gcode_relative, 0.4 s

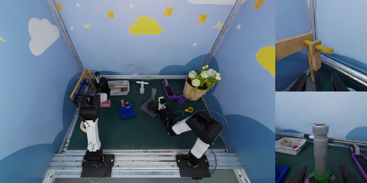R 365 -89 181, 96 29 7, 29 -96 0, 54. L 583 410 195, 76 65 -2, 65 -76 1, 44. Camera -142 54 870, 65 0 -76, 0 -100 0

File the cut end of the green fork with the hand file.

T1 G91 G1 X-0.2 Y-0.1 Z-0.3 A0.0 B0.0 C0.0 S54.3
T2 G91 G1 X2.1 Y2.6 Z-0.5 A0.0 B0.2 C0.2 S45.1
